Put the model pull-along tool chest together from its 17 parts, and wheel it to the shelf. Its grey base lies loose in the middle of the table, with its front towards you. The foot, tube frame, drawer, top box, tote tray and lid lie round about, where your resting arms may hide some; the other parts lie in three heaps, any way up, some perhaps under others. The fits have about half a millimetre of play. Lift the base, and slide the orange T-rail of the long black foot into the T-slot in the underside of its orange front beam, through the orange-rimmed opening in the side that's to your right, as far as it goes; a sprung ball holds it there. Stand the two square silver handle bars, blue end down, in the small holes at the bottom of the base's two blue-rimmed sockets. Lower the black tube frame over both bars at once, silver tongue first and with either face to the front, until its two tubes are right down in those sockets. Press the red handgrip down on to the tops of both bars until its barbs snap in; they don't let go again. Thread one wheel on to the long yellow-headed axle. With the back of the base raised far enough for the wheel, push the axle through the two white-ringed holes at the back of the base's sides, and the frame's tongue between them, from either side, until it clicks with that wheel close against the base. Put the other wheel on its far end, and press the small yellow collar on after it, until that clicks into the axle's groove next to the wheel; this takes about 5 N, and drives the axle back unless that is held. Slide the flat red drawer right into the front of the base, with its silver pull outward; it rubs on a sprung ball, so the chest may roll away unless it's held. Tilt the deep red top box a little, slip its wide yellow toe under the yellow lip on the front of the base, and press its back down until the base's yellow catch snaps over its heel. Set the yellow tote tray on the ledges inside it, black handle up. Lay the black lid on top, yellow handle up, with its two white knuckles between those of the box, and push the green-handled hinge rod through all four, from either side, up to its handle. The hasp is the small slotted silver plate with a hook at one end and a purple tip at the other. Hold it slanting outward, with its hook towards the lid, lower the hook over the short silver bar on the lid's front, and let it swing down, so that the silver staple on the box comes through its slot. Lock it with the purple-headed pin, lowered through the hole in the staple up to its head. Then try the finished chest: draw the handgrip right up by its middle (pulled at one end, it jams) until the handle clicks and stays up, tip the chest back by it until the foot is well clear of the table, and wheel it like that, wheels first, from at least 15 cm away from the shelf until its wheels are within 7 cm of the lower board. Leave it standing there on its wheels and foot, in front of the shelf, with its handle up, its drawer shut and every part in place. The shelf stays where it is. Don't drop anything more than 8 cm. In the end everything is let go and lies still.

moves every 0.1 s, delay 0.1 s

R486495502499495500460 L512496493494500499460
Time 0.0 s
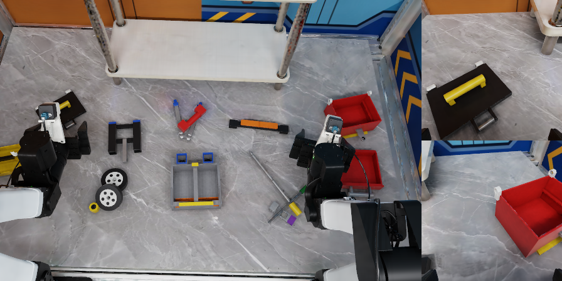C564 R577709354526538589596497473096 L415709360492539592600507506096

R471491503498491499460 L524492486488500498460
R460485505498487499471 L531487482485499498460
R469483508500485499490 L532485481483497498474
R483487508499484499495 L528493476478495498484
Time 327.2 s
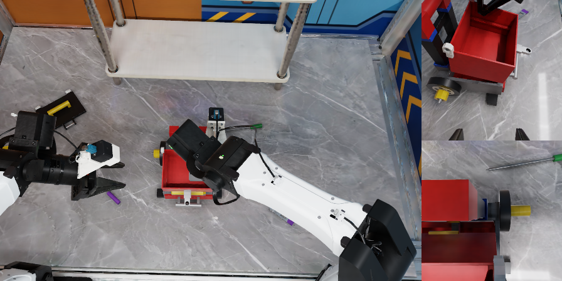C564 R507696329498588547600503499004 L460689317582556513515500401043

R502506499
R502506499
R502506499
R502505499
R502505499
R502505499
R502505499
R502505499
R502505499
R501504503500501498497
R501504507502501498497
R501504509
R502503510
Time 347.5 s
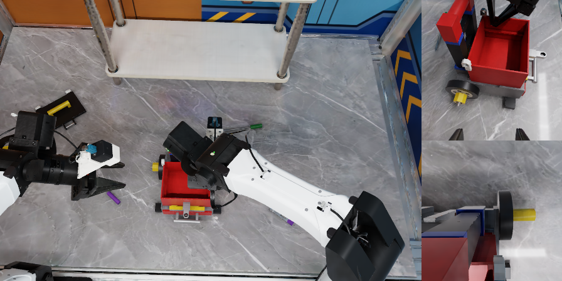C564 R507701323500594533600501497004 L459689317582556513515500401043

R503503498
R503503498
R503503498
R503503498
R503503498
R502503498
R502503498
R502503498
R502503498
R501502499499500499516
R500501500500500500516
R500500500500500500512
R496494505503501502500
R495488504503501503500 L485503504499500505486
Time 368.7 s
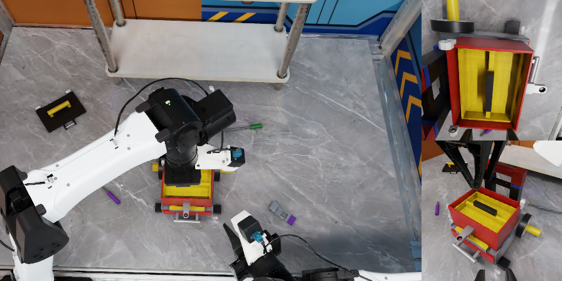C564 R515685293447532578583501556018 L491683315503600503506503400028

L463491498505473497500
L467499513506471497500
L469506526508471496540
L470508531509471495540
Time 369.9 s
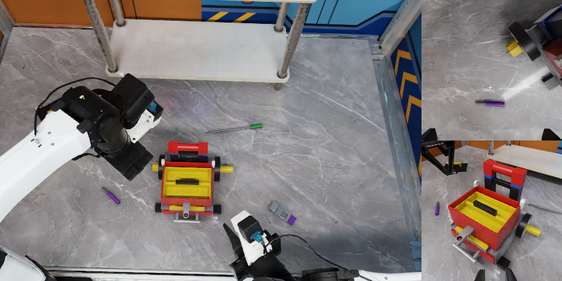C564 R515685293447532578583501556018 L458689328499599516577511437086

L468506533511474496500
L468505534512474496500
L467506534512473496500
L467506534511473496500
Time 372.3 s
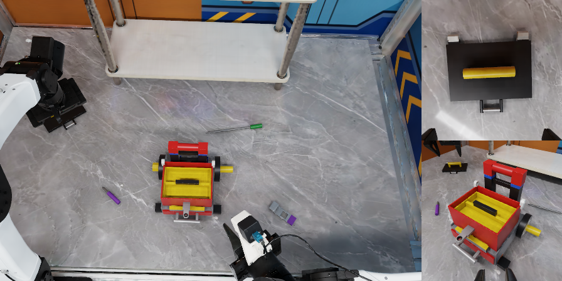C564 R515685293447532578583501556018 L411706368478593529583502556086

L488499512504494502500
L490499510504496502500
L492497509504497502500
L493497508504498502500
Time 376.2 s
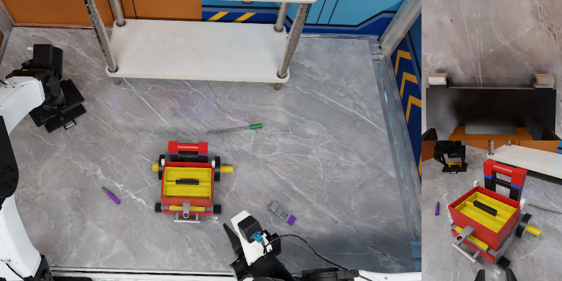C564 R515685293447532578583501556018 L404720377475591532580501560086

hold
hold
L500500500500499500463
L500500500500499500463
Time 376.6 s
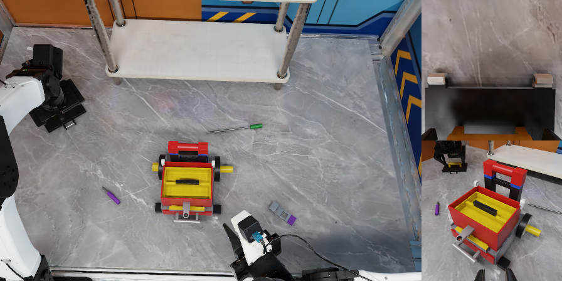C564 R515685293447532578583501556018 L404720377475591532580500560077

L500500500500499500480
L500500500500500500489
L500500500500500500489
L500500500500500500489
L500486499
L499473499
L501455491
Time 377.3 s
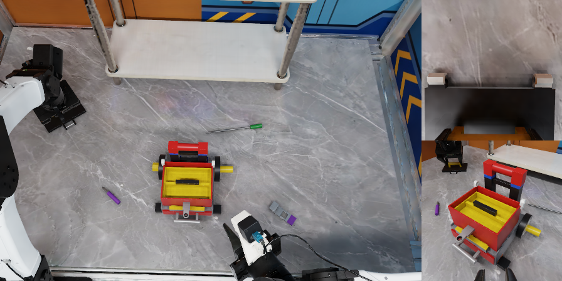C564 R515685293447532578583501556018 L404720376475592532580501560061

L502439486502501501490
L503424477504502501490
L504414471505502501490
L504433479504502501490
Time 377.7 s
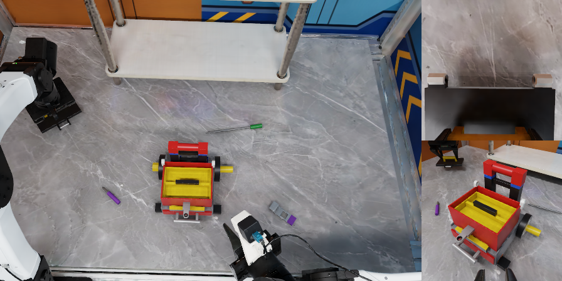C564 R515685293447532578583501556018 L404709371475592529580502560061

L505438475503503501490
L506441469500504501490
L512436459500504501490
L518427456502504501490
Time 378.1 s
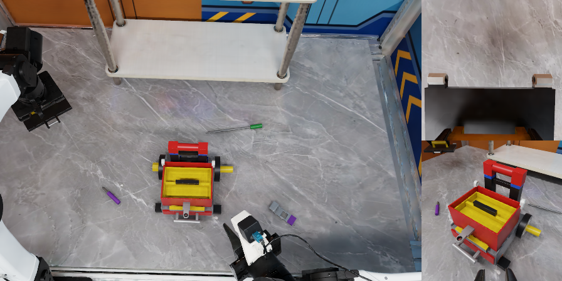C564 R515685293447532578583501556018 L404693363475592530580502560061

L528439458503507501490
L533457460502509502490
L534473462500509502490
L522485472499506502490
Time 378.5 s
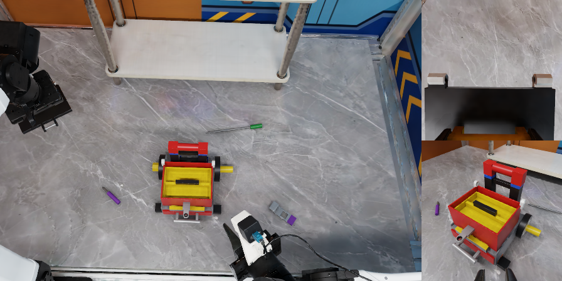C564 R515685293447532578583501556018 L413677353479591535585500552061

L521490473499505503490
L524491473501505503490
L530490469502506503490
L523487476503504502490
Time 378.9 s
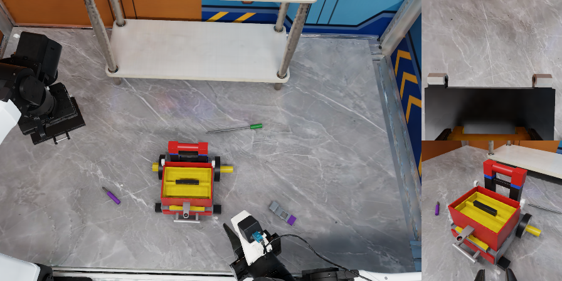C564 R515685293447532578583501556018 L423677345481592533590503544061

L521487477503503502490
L523490476503503502490
L528491471502505503490
L521490477503504502490
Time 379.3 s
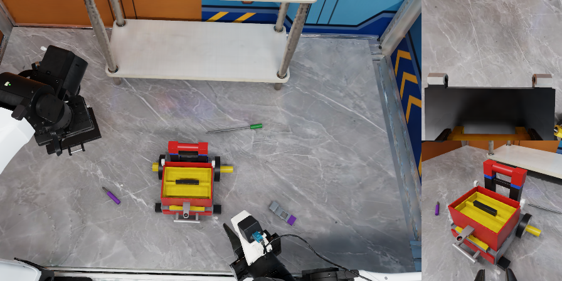C564 R515685293447532578583501556018 L433677339483592535593503537061

L519489478503503502490
L520490476503503502490
L527491472503505503490
L519491476503503502490
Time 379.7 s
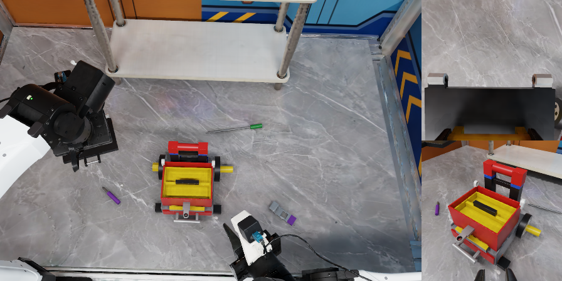C564 R515685293447532578583501556018 L443676333485592536595504529061

L516491477503502502490
L518490477503502502490
L525490473503504503490
L519490479503504502490
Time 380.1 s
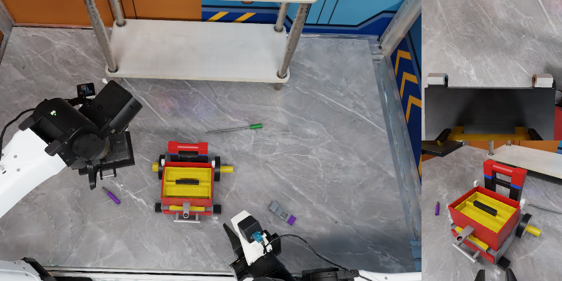C564 R515685293447532578583501556018 L453677326487592537597505522061

L518490481503503502490
L520489482504503502490
L528489479504504502490
L521489484503503501490
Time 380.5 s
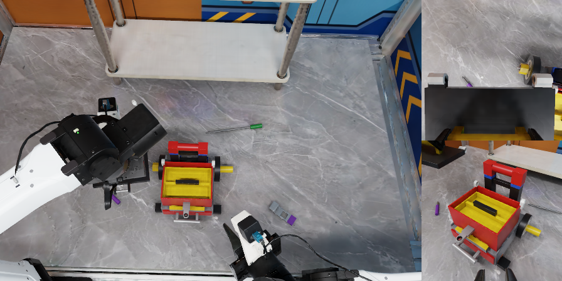C564 R515685293447532578583501556018 L462677318489592538599506515061

L520491486503503501490
L523492486503504502490
L531493483503506502490
L523493487503505501490
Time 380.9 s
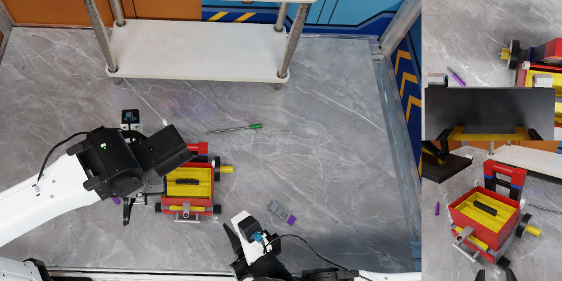C564 R515685293447532578583501556018 L471677312491592538599506508061

L521498497504503501490
L523502505504502501490
L530506509504502501490
L526503508504502500490
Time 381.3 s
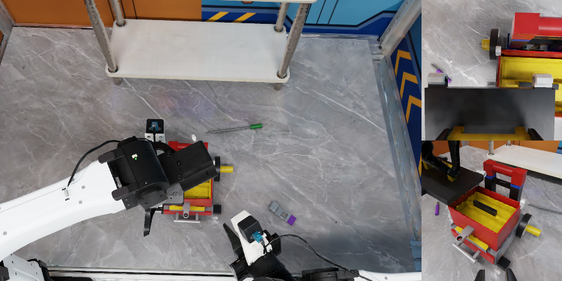C564 R515685293447532578583501556018 L480680310491592538600509503061

L521501510505502498490
L517497512505501497490
L516497514505502498490
L515498513505502499490
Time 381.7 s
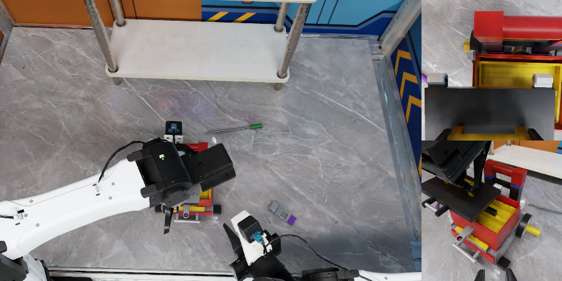C564 R515685293447532578583501556018 L487685312491592538600509501061

L512498511504502499490
L510495510504502499490
L509493510504502499490
L508493510504502499490
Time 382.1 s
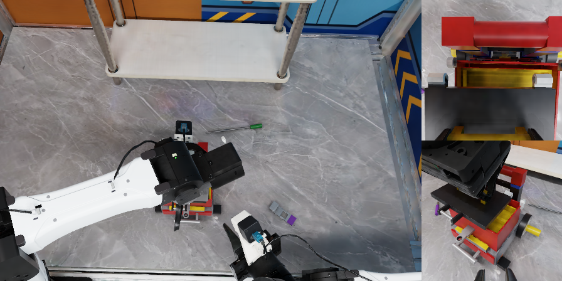C564 R515685293447532578583501556018 L490688314492592538600509500061

L507494510504501499490
L506495510504501500490
L505493509504501499490
L503491507504501499490
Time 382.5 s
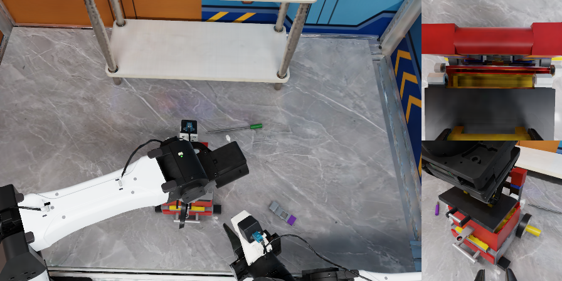C564 R515685293447532578583501556018 L493689315493592538600509499061

L501489506504501499490
L500489506504500500490
L499489505504500500490
L499489505504500500490
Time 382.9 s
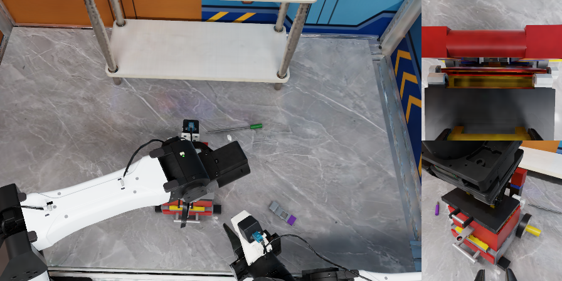C564 R515685293447532578583501556018 L493689316493592539600508498061

L498491504503500500490
L497493503
L497495501
L497496500
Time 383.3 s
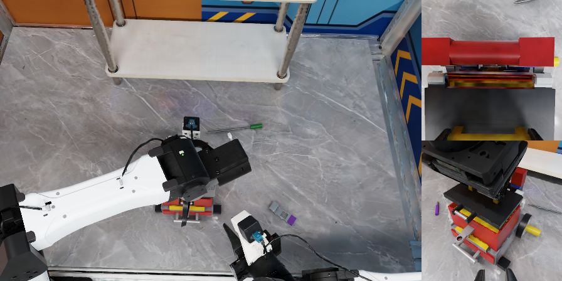C564 R515685293447532578583501556018 L494688317494591541600508498061

L498497499
L499497499
L500497499
L500497500
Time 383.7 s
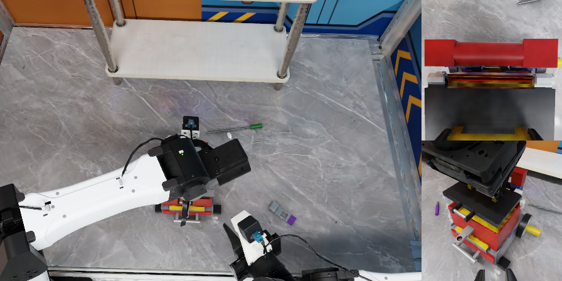C564 R515685293447532578583501556018 L493687317493591541600509498061

L500498500
hold
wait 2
L500502499
L499505499
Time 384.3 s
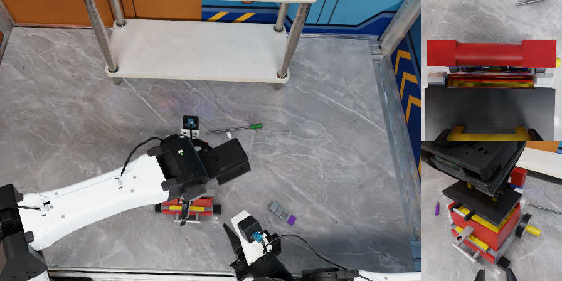C564 R515685293447532578583501556018 L493687317493591541600508498061

L499509499
L499513499499500501490
L502512499
L506510499
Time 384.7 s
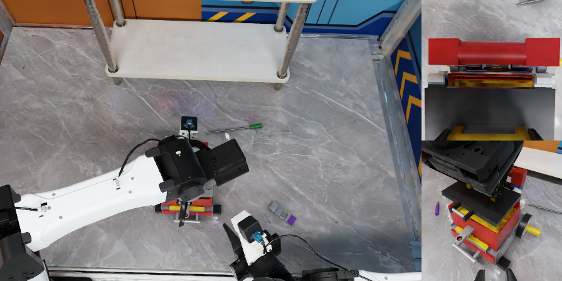C564 R515685293447532578583501556018 L493687317493591542600508498061

L508510499
L510510499
L509510499
L508511500
L505515500499500499490
